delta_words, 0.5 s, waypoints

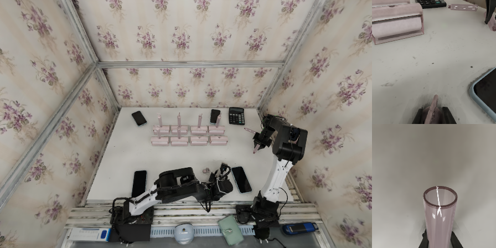R 470 860 513, -7 99 -9, 80 0 -61, 19. L 219 857 360, 39 35 85, 91 0 -42, 20. Camera 875, 1 77 63, 100 -1 0

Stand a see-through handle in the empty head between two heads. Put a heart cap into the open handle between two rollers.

R left 22 up 62 near 3 tipaway 8 ccw 7 tipleft 3 close 6 L left 36 up 76 away 25 tipnear 5 cw 5 tipleft 3 close 5
